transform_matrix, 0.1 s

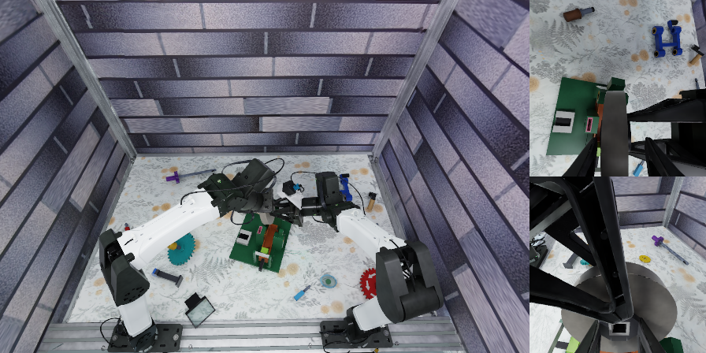R 316 -75 212, 15 94 -31, 99 -16 -1, 34. L 315 -44 249, 46 -35 -82, -16 -94 31, 46. Camera -115 -36 903, 63 -1 -78, -2 -100 0
right matrix: 0.054 0.987 0.149 0.316 0.305 -0.158 0.939 -0.075 0.951 -0.005 -0.310 0.212; gripper: 0.034
left matrix: 0.874 -0.164 0.457 0.315 0.005 -0.938 -0.347 -0.044 0.486 0.305 -0.819 0.249; gripper: 0.046

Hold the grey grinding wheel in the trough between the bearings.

right matrix: 0.054 0.988 0.148 0.316 0.304 -0.157 0.939 -0.075 0.951 -0.006 -0.309 0.212; gripper: 0.000
left matrix: 0.875 -0.164 0.456 0.317 0.001 -0.941 -0.340 -0.042 0.485 0.297 -0.823 0.242
